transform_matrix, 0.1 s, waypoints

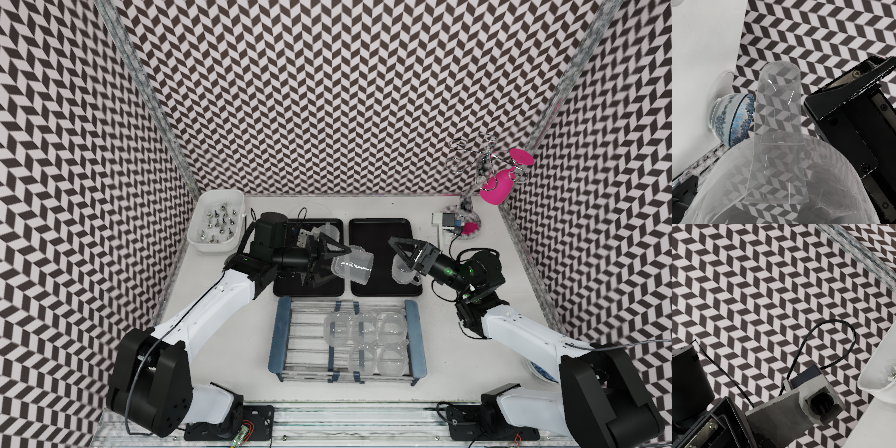R 315 -80 297, 50 85 16, 59 -21 -78, 91. L 292 44 249, 13 -95 -29, 22 -25 94, 71. Camera -112 52 887, 63 0 -78, 0 -100 0
right matrix: 0.627 0.593 0.504 0.315 -0.486 -0.208 0.849 -0.080 0.608 -0.778 0.158 0.297; gripper: 0.091
left matrix: 0.966 0.223 0.131 0.292 0.187 -0.252 -0.950 0.044 -0.179 0.942 -0.285 0.249; gripper: 0.071

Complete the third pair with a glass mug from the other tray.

right matrix: 0.686 0.536 0.492 0.338 -0.337 -0.366 0.868 -0.060 0.645 -0.761 -0.070 0.241
left matrix: 0.998 0.036 0.054 0.257 0.065 -0.438 -0.896 0.051 -0.009 0.898 -0.440 0.246; gripper: 0.030
